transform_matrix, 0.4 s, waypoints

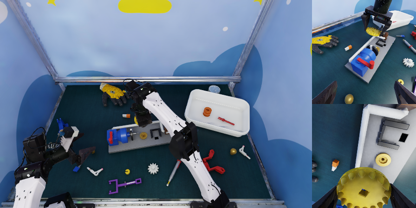R 394 13 134, 16 11 -98, -93 -33 -18, 75. L 234 235 195, 65 -66 -38, -71 -70 0, 89. Camera -125 -58 883, 64 -1 -77, -1 -100 0
right matrix: 0.346 -0.925 0.156 0.394 -0.937 -0.331 0.110 0.013 -0.050 -0.184 -0.982 0.134; gripper: 0.075
left matrix: 0.264 -0.711 0.652 0.234 -0.271 -0.703 -0.658 0.235 0.926 -0.003 -0.378 0.195; gripper: 0.089

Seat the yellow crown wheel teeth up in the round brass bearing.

right matrix: 0.336 -0.939 0.076 0.380 -0.942 -0.334 0.027 -0.005 0.000 -0.081 -0.997 0.119; gripper: 0.034
left matrix: 0.264 -0.712 0.651 0.234 -0.272 -0.703 -0.658 0.235 0.925 -0.003 -0.379 0.195
